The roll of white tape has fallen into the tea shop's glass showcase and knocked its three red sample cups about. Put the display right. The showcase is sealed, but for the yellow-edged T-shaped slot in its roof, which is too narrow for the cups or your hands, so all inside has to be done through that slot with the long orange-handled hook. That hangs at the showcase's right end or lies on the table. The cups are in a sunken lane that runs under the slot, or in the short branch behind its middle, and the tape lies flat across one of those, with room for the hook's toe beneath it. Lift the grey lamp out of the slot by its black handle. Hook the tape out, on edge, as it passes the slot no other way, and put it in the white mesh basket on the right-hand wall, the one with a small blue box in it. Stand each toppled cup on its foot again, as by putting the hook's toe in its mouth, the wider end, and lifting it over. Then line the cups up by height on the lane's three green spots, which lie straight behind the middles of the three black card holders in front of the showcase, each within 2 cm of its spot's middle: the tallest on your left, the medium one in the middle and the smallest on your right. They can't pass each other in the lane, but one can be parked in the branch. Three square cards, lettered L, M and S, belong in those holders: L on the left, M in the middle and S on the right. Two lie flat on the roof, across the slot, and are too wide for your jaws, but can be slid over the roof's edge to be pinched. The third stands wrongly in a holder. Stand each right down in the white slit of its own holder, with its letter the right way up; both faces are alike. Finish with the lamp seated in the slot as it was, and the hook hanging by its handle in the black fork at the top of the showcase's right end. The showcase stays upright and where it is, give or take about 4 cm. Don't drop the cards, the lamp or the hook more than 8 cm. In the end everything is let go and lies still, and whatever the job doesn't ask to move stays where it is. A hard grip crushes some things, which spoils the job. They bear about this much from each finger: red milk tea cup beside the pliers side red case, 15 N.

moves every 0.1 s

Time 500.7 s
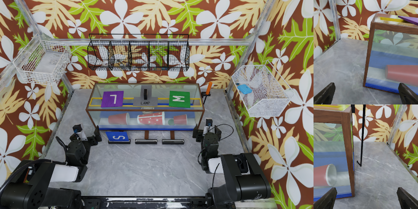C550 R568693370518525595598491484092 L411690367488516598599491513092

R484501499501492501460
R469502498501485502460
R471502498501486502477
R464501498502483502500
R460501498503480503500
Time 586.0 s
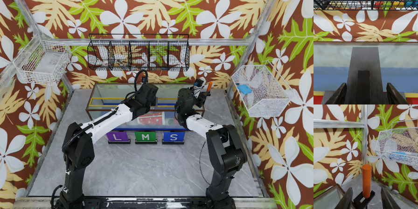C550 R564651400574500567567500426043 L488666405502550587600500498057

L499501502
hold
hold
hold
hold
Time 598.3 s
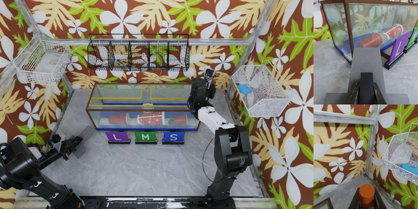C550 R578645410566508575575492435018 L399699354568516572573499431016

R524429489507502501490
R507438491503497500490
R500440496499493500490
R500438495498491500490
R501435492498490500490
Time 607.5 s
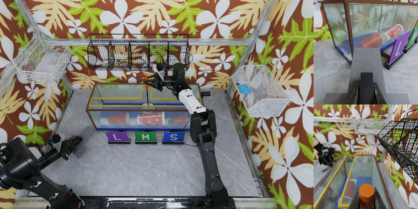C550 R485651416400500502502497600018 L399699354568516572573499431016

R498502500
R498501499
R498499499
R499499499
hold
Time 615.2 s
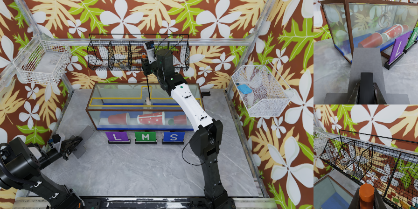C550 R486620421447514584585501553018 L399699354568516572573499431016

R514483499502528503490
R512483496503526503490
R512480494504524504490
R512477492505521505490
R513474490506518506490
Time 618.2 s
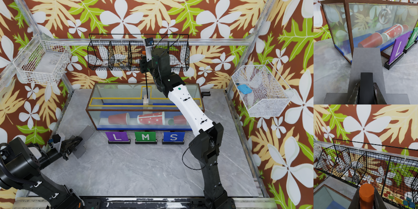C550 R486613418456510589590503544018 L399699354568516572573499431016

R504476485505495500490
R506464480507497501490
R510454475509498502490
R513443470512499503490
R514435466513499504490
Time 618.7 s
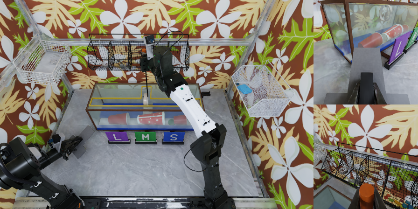C550 R487606414454506589589502546018 L399699354568516572573499431016

R515434464514500504490
R517436465514501505490
R524438468513506505490
R531440469512511506490
R540447472510516506490
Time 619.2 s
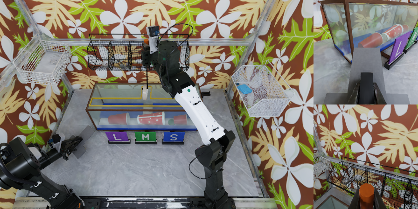C550 R491589405458493590591501542018 L399699354568516572573499431016

R548452473508520505490
R547461477506519504490
R548468478504522503490
R547475478502524501490
R535484483500519500490
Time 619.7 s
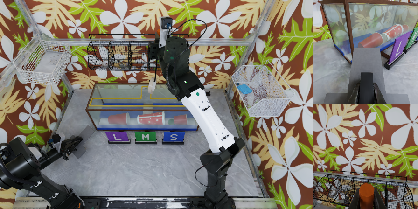C550 R505577398481485597598504520018 L399699354568516572573499431016

R538484481500519499490
R544481478500521499490
R540480478501518499490
R545474472502519500490
R548472469503521500490
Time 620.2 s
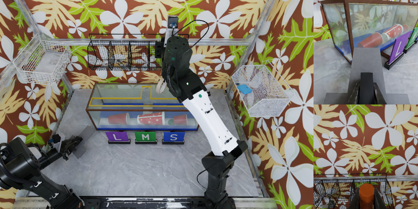C550 R513575395500486599600503500018 L399699354568516572573499431016

R541475472503517500490
R543474471503518499490
R545473471504520499490
R539476474504517499490
R541475470505517499490
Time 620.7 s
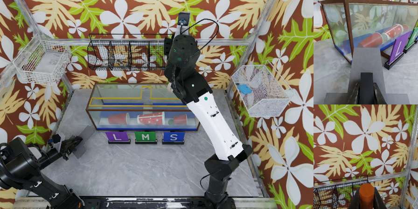C550 R527569388525483596597502476018 L399699354568516572573499431016

R543473466506518499490
R540476468506516499490
R541478467506516498490
R542481467506517497490
R538484470505515496490
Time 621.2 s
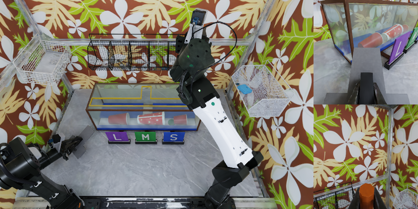C550 R539562378542476588590504457017 L399699354568516572573499431016

R540483469505516495490
R543483467506516494490
R538486472504514494490
R540486472504514493490
R541485471505514492490
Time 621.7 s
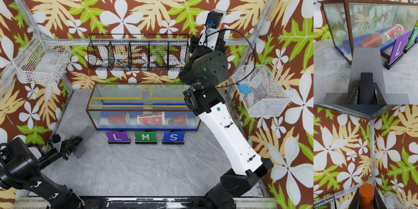C550 R551559370556469577581504442018 L399699354568516572573499431016

R532490478503511492490
R532490479503511492490
R533490479503512491490
R538494483502513490490
R539495485502513489490
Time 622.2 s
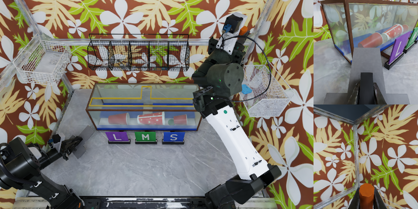C550 R566558363568463563569504428018 L399699354568516572573499431016

R538496488502510488490
R535497492501508487490
R535498495500505487490
R535499498500502488490
R535499497499500489490
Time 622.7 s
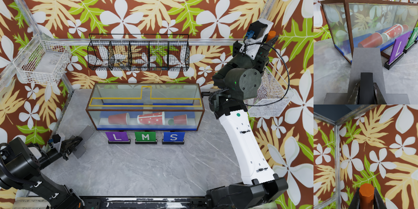C550 R585559359575456549556502417018 L399699354568516572573499431016

R531500498498499491490
R522501500497497492490
R514506501497497493490
R509510502496497493490
R507511501496498494490
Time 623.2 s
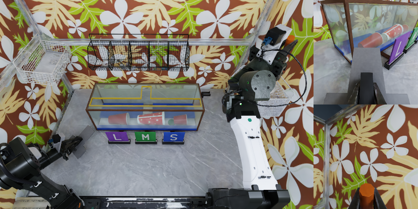C550 R596561356575453546552500415018 L399699354568516572573499431016

R503506500497498494490
R499504498498497495490
R496504497498497495490
R496506496498498495490
R496506496498498495490
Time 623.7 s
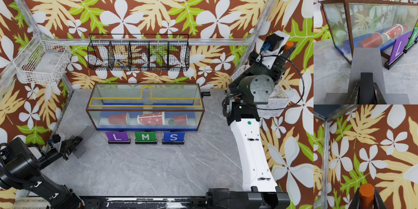C550 R597565356575452546552499414018 L399699354568516572573499431016

R496506496498498495490
R496505496498498495490
R496503496498498495490
R496500497498498495490
R496498498497498495490
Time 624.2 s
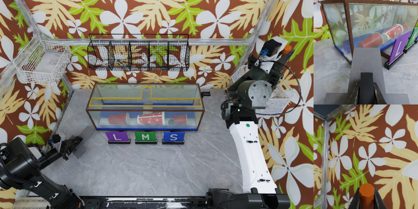C550 R597567355575452545551500414018 L399699354568516572573499431016

R496498499497498495490
R496499500496498495490
R496499500496498495490
R497499500497499496490
R498500501497499497490
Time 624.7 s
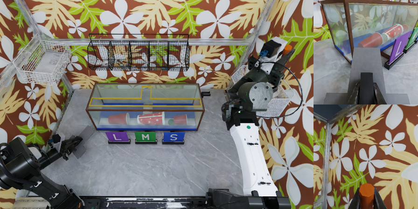C550 R596566354573449546553498415018 L399699354568516572573499431016

R499502503497500499490
R500503504
R501502503
R501501502
hold
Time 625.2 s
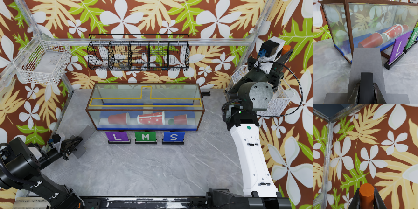C550 R596567355572450548553495415018 L399699354568516572573499431016

hold
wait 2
R500506506499506501490
R499513512498512501490
R498520515497514502490
R498524514497514502490
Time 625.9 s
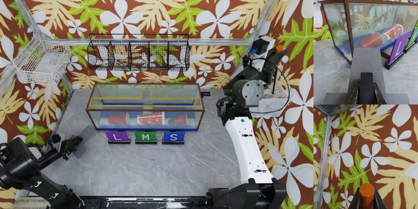C550 R595571361575451544546491412017 L399699354568516572573499431016

R500521506498511502490
R501518501500508502490
R500515501501505502490
R499516503500503502490
R498518508
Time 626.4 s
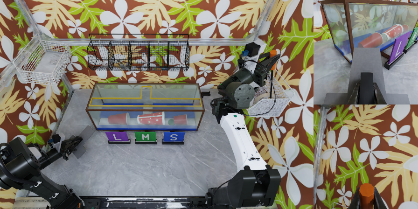C550 R596576363579452538538490408018 L399699354568516572573499431016

R498520511
R497521515499500501490
R497522516
R497522519
R496521520
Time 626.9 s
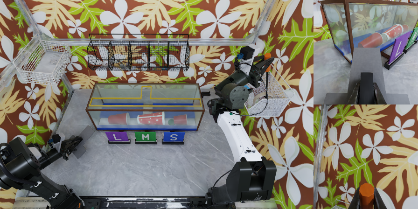C550 R595582367579452537538491408018 L399699354568516572573499431016

R496519521
R496518521
R496516520
R496513518498499501490
R496508513498499501490
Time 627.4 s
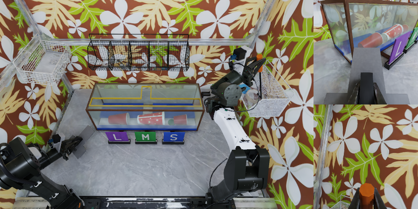C550 R595588374579453539538488408018 L399699354568516572573499431016

R497503509498499501490
R496491506497499501490
R495483507496499501490
R494474505497498501490
R494470504498498501490
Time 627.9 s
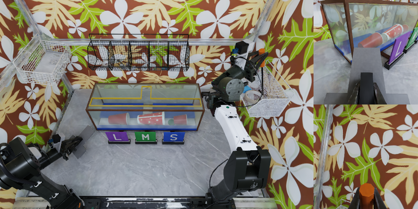C550 R594580374579453539539489408018 L399699354568516572573499431016

R494477505
R495483506498499501490
R495491509497499501490
R495494510496499501490
R495498510495499501490
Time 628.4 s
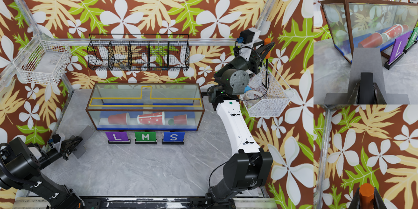C550 R593571373579452539540491409018 L399699354568516572573499431016

R496501508496499501490
R497504508496499501490
R497505507497499501490
R497505507
R497504506
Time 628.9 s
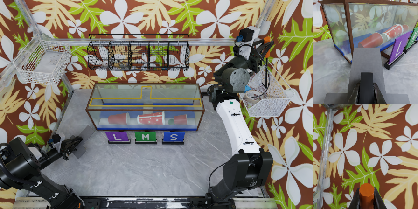C550 R593571374578453540540489409018 L399699354568516572573499431016

R498504505
R499503504
hold
hold
R501499498
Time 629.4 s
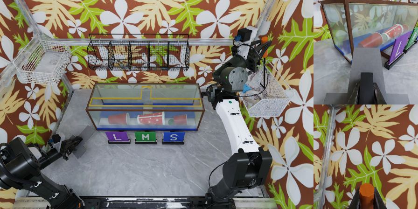C550 R592572375578454542541488410018 L399699354568516572573499431016

R501500498
hold
hold
R494500503497497503490
R488500508494493505490
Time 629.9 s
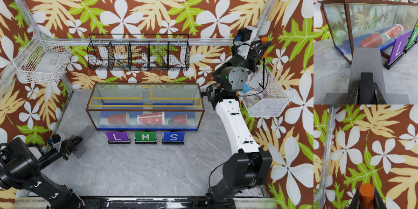C550 R592572376579455543542488410018 L399699354568516572573499431016

R482501512491488508490
R480502513489486510490
R477502510489484511490
R474500506490482512490
R472503504492480513490
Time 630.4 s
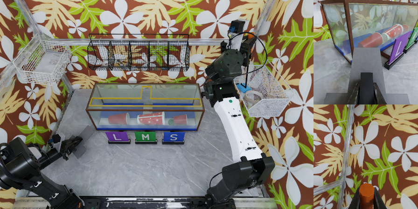C550 R582572382573471562561485422018 L399699354568516572573499431016

R470506504493479513490
R468514507494477512490
R465520510495476512490
R463525511496476511490
R462525511498477510490
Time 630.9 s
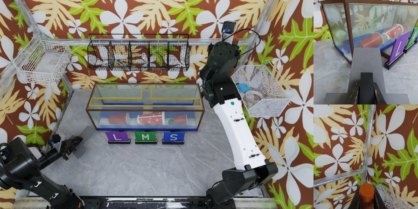C550 R569578386557486581581490442018 L399699354568516572573499431016

R472517505500482508490
R472518505500484507490
R470518506500484507490
R471515505501485506490
R469517506500485505490
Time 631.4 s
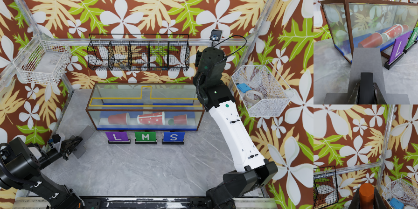C550 R557587391541493591591494459018 L399699354568516572573499431016

R468517505501485505490
R470515504501487504490
R467513503502486504490
R465508501503486505490
R469505500503488505490
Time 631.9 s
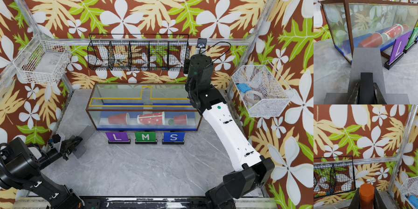C550 R544596394525499597597496475018 L399699354568516572573499431016

R466505501503488505490
R464506502504488505490
R468508503503490504490
R464512505502490503490
R462513507502490503490
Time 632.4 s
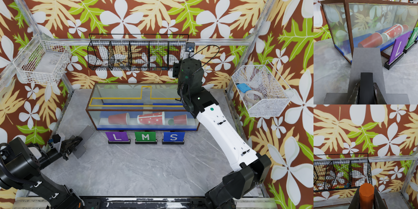C550 R531599394511500599599499489018 L399699354568516572573499431016

R464513507502491502490
R462515507502491502490
R461515506502491502490
R464512505503492503490
R462513504503492503490
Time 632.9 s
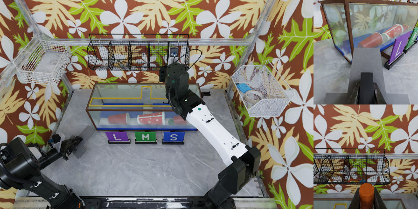C550 R516606396500501600600500500018 L399699354568516572573499431016

R461513504503493503490
R463512504503493503490
R462513504503494502490
R462512504503494502490
R464510503503495502490
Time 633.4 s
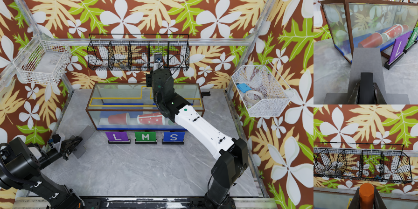C550 R500614397490503599599500510018 L399699354568516572573499431016

R463509503503495503490
R462505503504496503490
R465500502505497504490
R464499501505497504490
R465500501505498504490
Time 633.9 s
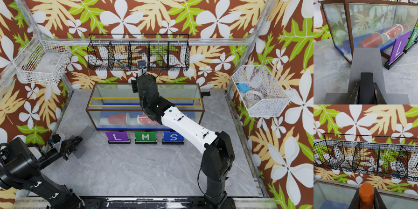C550 R483621397482505598598499518018 L399699354568516572573499431016

R472498502505499504490
R471500503505500504490
R470501503505500505490
R471506502505499505490
R474513501505499505490
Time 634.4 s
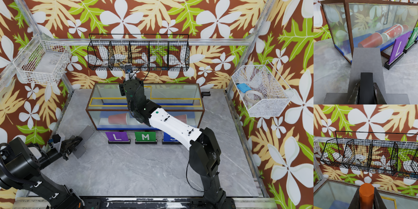C550 R469627397477503597597499523018 L399699354568516572573499431016

R487508502505500504490
R496511502504501504490
R502515502503501503490
R503520502502501502490
R504517502
